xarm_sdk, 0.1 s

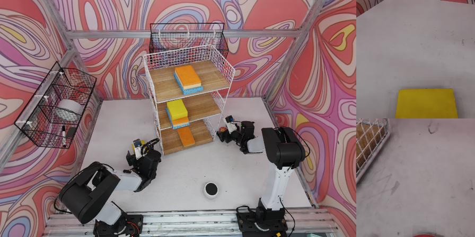R 474 -218 12, 75 47 -46, 52 -85 0, 82. L 318 248 74, 85 42 -32, 43 -90 -5, 91. Camera -107 51 857, 62 -1 -78, -2 -100 0
right.set_servo_cartesian([474.0, -217.9, 12.2, -179.7, -62.5, 31.3])
right.set_gripper_position(766)
left.set_servo_cartesian([318.3, 247.7, 74.4, -172.0, -70.9, 18.0])
left.set_gripper_position(846)

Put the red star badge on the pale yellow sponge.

right.set_servo_cartesian([470.3, -223.4, -3.5, -178.3, -59.3, 28.6])
right.set_gripper_position(762)
left.set_servo_cartesian([325.0, 240.4, 69.3, -178.6, -71.3, 22.1])
left.set_gripper_position(850)
